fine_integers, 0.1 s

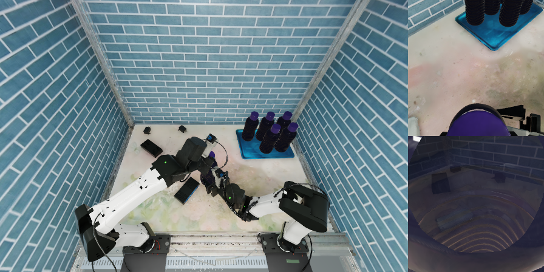R 269 25 130, 81 57 -18, 58 -82 0, 73. L 273 36 287, 60 -50 -62, -65 -76 -2, 46. Camera -115 70 882, 65 -2 -76, -1 -100 2
26895,2473,12961,-20501,-6501,-17187,7326,27256,3620,28721,24360,-9063,11833,4611

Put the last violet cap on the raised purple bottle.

26652,2825,13159,-20280,-6846,-17141,3459,27034,3810,28187,25079,-9253,10534,0
